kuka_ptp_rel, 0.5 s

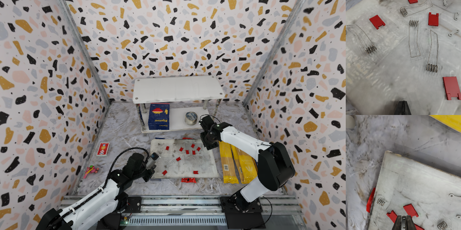R joints 29 93 65 -47 7 99, 307 -156 97, 28 2 -96, -91 -32 -27, 5. L joints -32 43 10 -12 12 12, 179 147 59, 48 -55 -69, -75 -66 0, 0. Camera -127 57 864, 65 -2 -76, -1 -100 1

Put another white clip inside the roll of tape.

R: PTP_REL {A1 -0.27, A2 -1.99, A3 -2.86, A4 34.99, A5 8.39, A6 -32.42}
R: GRIP(0.5)
L: PTP_REL {A1 0.00, A2 0.06, A3 -0.07, A4 0.13, A5 0.00, A6 0.00}
